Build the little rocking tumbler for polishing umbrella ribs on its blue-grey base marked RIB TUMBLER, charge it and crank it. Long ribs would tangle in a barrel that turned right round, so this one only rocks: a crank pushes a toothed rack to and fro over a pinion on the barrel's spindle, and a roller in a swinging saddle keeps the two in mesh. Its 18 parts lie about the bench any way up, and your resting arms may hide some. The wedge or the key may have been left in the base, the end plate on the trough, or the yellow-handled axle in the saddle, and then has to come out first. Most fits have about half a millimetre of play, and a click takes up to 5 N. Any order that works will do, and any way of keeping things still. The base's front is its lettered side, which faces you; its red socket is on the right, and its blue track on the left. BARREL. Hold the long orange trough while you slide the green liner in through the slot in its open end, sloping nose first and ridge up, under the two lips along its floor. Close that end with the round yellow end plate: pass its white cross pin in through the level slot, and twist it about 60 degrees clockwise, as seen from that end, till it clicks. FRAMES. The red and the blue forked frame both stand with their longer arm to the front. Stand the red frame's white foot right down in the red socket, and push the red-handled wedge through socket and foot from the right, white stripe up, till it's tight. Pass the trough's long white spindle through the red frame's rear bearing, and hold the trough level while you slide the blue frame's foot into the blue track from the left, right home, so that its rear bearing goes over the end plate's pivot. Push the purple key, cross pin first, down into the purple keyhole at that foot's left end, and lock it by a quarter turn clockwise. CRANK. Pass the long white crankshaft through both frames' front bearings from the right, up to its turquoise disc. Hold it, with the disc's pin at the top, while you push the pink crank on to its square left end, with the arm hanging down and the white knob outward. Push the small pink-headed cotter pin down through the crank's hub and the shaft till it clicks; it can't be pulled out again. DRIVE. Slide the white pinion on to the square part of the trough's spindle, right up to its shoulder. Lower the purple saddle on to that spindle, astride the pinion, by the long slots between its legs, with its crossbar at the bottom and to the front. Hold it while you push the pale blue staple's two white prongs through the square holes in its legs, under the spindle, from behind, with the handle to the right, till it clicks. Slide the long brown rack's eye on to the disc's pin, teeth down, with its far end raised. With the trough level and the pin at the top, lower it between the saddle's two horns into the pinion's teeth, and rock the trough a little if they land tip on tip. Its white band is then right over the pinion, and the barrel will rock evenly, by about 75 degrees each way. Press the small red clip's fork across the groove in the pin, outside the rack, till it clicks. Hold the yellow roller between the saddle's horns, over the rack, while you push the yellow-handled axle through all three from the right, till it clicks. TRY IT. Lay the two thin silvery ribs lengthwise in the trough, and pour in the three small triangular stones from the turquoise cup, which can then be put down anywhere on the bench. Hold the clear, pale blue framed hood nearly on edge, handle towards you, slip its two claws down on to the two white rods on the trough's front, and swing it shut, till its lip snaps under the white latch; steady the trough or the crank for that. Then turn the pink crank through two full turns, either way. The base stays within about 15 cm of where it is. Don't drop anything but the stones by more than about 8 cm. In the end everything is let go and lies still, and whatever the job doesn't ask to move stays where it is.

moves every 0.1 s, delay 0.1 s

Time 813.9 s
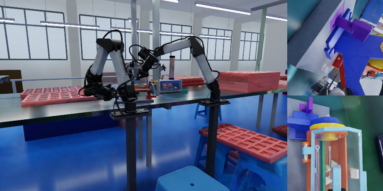C510 R486532578446577535484450585008 L455555554559533574491412547018

R502504501
R502504501
R502504501
R502504501
R502503501
R502503501
R502503501
R502503501
R502503501
R502503501
R502503501
R502503501
R502502500
R502502500
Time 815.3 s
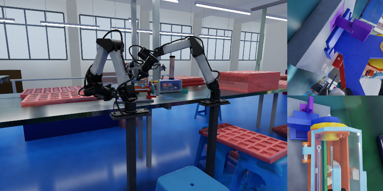C510 R486533579446577535485451586008 L455555554559533574491412547018

R502502500
R502502500
R502502500
R502502500
R500502501499500500493
R499501502497500502493
R500502503497500501493
R501502503497500501493
R501500503
R501500503
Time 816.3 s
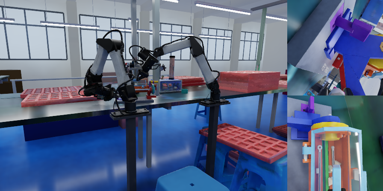C510 R486533579446578532485453587008 L455555554559533574491412547018

R501500502
R501500502
R501500502
R501499502
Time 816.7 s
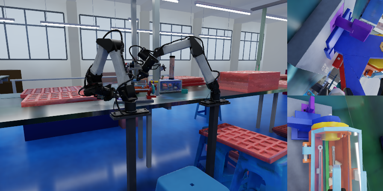C510 R486533579446578532485454587008 L455555554559533574491412547018

R501499502
hold
hold
R501497499500500499493
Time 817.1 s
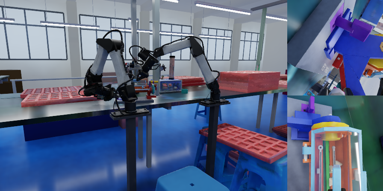C510 R486533579446578532485454587008 L455555554559533574491412547018

R501494497501499498493
R500494497501499499493
R499494499501499500493
R499495500
R500495500
R500495500
R500495500
R500495500
R500496500
R500495500
R500496500
R500496500
R500496500
R500496500
R500496500
R500496500
R500496500
R500496500
R500496500
R499496500
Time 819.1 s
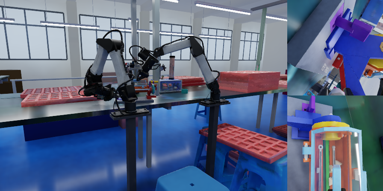C510 R487533579446578532483453587008 L455555554559533574491412547018

R499496500
R499497500
R499497501
R499497500
R499498500
R499497500
R499497500
R499498500
R499498501
R499498500
R499500500
R499502500500499500493
R500504500498500500493
R501505500497500499493
R501506500494500499493
R501507501492500498493
R501507500489499498493
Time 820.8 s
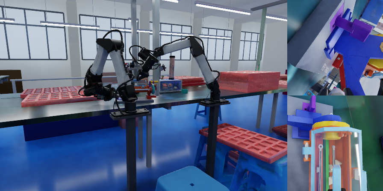C510 R487533579446579531483454587008 L455555554559533574491412547018

R501508498487499497493
R501511498484499496493
R501514497482499495493
R499516498483499495493
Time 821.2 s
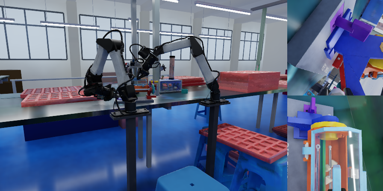C510 R487532580447581524483462591008 L455555554559533573491412547018

R498516498484499496493
R497515500486500497493
R497514499488500497493
R497513498490500497493
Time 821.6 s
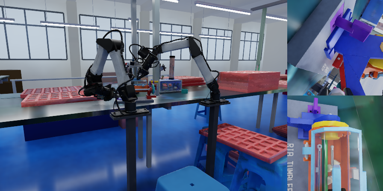C510 R487532581448584516482471594008 L455555554559533573491412547018

R497513497492500498493
R497513497494499498493
R497513497494500498493
R497513496494499498493
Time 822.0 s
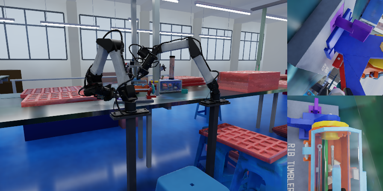C510 R487532582448584515482473595008 L455555554559533573491412547018

R497513496495499498493
R498511497496500499493
R499508499
R499505500
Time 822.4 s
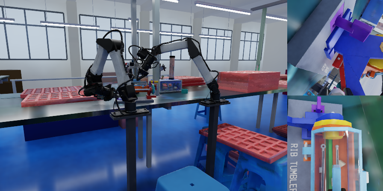C510 R486534581449586511482477596008 L455555554559533573491412547018

R499504500
R499504500
R499503500
R499503500
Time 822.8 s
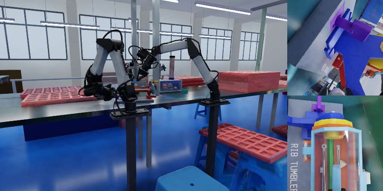C510 R486535581450586510482478596008 L455555554559533573491412547018

R499502500
R499502500
R499502500
hold
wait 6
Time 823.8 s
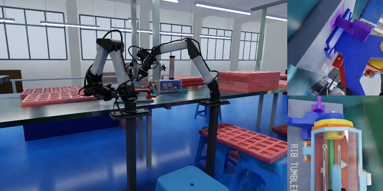C510 R486535581449586510483478596008 L455555554559533573491412547018

hold
hold
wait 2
R502503499494499498493
R504505498487499496493
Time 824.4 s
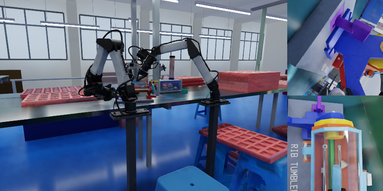C510 R486535581450586510483478596008 L455555554559533573491412547018

R503505500483500496493
R503501499482500496493
R503501499483500496493
R503502500485500496493
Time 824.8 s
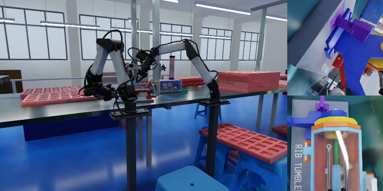C510 R486537582451587499482491598008 L455555554559533573491412547018

R502503500489500497493
R502504499492500497493
R502505500495500497493
R503506501496500497493
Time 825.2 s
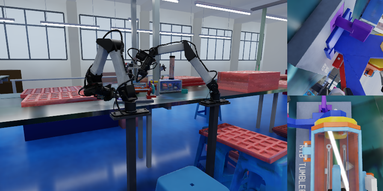C510 R486537583452587493482498598008 L455555554559533573491412547018

R503506501497500497493
R503506501497500497493
R503506500497500497493
R503506501497500497493
R503506501497500497493
R502506500497500497493
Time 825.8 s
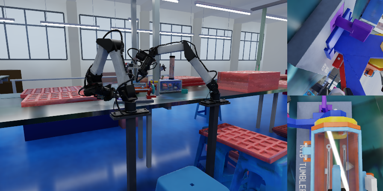C510 R486537583452588492482499598008 L455555554559533574491412547018

R502506499498500498493
R503506499
R503506500
R503506500
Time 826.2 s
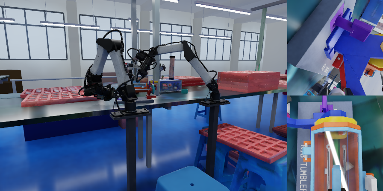C510 R486537583452588491482500598008 L455555554559533574491412547018

R500501501500500500493
R498496501501500501493
R499497500
R499497500
R499497501500500501514
R499497501500500501514
R499497501501500501512
R502494503
R503494504503501500500
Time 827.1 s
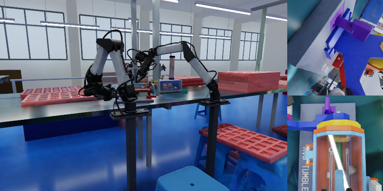C510 R484538582452587489481502598020 L455555554559533574491412547018

R503494504503501500500
R503494504503501500500
R503494503
R503494503
R503494502
R503494501
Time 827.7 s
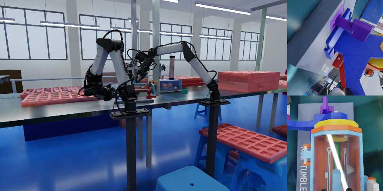C510 R485539583452587491482500598020 L455555554559533574491412547018

R503494500
R503494499
R502494499
R502496499
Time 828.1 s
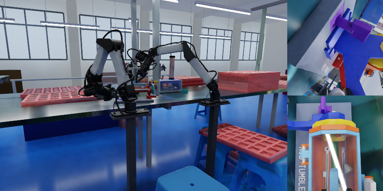C510 R485537583451587492482499598020 L455555554559533574491412547018

R502500499
R502502499
R502503499
R502503499
R502503499
R501502499
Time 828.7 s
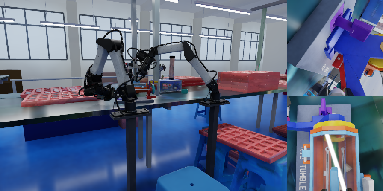C510 R485537583451587492482499598020 L455555554559533574491412547018

hold
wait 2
R509492499499499498500
R516484499499499497500
R519470502501499500500
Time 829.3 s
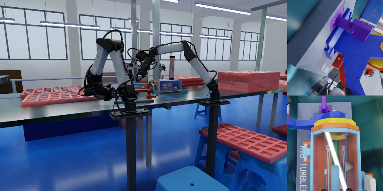C510 R487537583454588491482500598020 L455555554559533574491412547018

R517455505504498505500
R518455501510494510500
R520464497515492512500
R522477493519490513500
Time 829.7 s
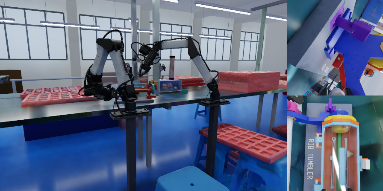C510 R495525581450586494478494597020 L455555554559533574491412547018

R515481493522489517500
R512484490524489519500
R512483489525489521500
R514482491525490522500
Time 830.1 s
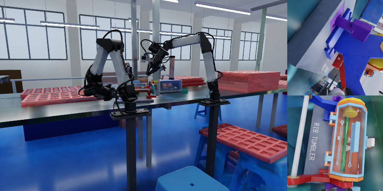C510 R508524575443582502468476592020 L455555554559533574491412547018

R515481493525491522500
R503481499519494518500
R504482499518495518500
R508486497519495519500
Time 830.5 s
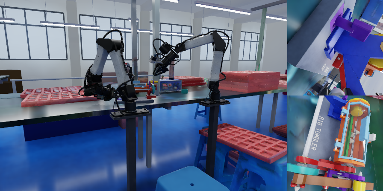C510 R516522572432573510465455582020 L455555554559533574491412547018

R511492496516496515500
R514489495517496516500
R512486496518496518500
R512490497516497516500
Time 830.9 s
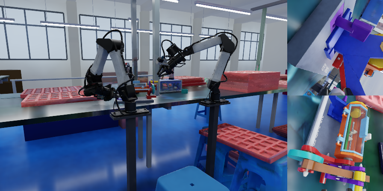C510 R526525568425564515464441573020 L455555554559533574491412547018

R515493497516497516500
R514493498515498517500
R516496497514499516500
R513495498513499515500
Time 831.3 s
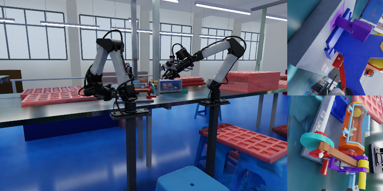C510 R536529566419556519466430562020 L455555554559533574491412547018

R507491500511500514500
R504492501509501513500
R502491501508501511500
R498490502506501510500
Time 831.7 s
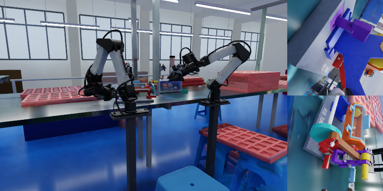C510 R541531564415548521469423555020 L455555554559533574491412547018

R497489503504501509500
R497490502503501508500
R498492501503501508500
R498493500503501507500
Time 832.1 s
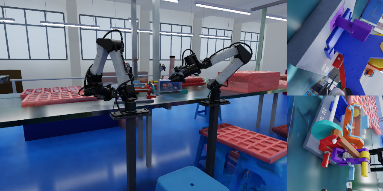C510 R543532564414546522471420553020 L455555554559533574491412547018

R498494500503501507500
R497493501502501507500
R496491502502501507500
R494488502501501507500
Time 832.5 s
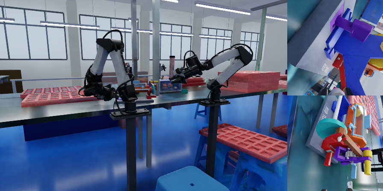C510 R544534563413545522471419552020 L455555554559533574491412547018

R493487502501501507500
R493488502501502507500
R493488502501502506500
R494490502501501506500
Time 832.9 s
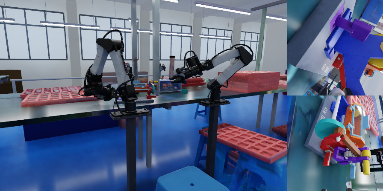C510 R544532563412543522473418551020 L455555554559533574491412547018

R495492502500501504500
R496495501
R498498501
hold
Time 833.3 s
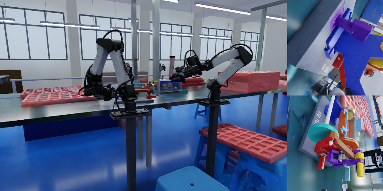C510 R542531564411540523476417551020 L455555554559533574491412547018

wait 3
L500500503
L499500506
L497498511
L497496515500499499500
